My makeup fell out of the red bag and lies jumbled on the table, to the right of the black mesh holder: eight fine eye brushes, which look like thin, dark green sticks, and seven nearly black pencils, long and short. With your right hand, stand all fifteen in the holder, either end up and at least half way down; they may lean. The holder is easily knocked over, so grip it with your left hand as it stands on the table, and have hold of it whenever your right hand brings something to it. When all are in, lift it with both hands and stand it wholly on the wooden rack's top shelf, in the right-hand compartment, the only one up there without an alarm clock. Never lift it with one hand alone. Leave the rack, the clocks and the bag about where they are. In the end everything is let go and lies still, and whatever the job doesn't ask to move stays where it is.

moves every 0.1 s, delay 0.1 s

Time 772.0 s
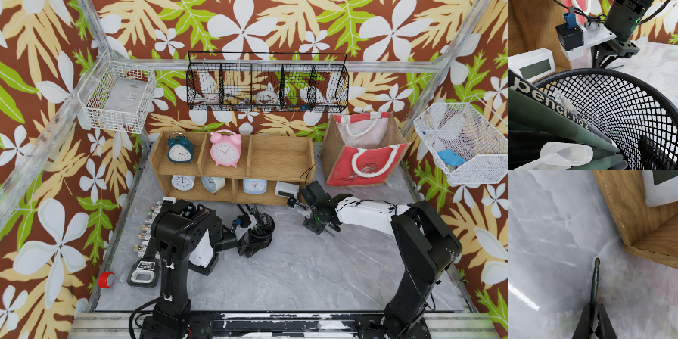C551 R555717370500592539552467579006 L509707353592519535536499407083

R501504499499500499495
R501505498
R501494498
R501482498
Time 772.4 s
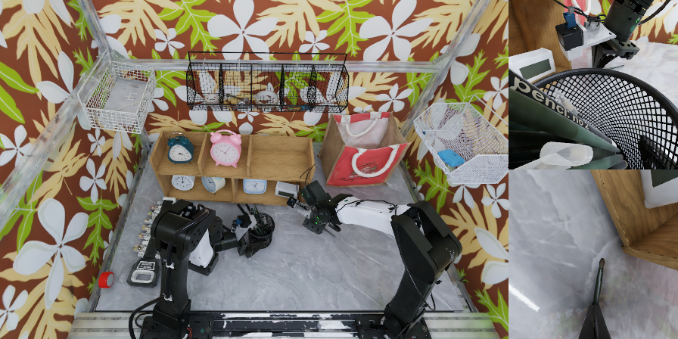C551 R555717370500592539552467579000 L509707353592519535536499407083

R501468499
R500455501
R500454501
R502460498
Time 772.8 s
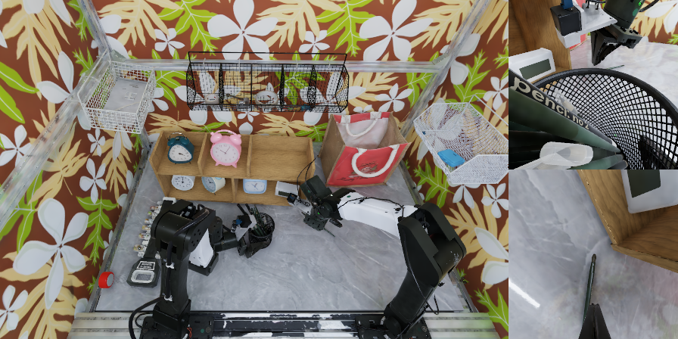C551 R554709370500592539552467579000 L509707353592519535536499407083

R504477494
R504489494
R503494495
R502493498
